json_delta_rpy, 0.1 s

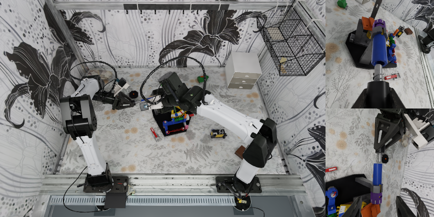R 311 80 251, 42 58 -70, 75 22 63, 49. L 361 206 150, -1 -90 -44, -88 -21 43, 27. Camera -125 39 903, 52 1 -86, 0 -100 -1

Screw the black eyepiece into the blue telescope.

{"right": {"grip": 0.55}, "left": {"position": {"x": 0.1, "y": -0.2, "z": 0.5}, "grip": 0.00}}
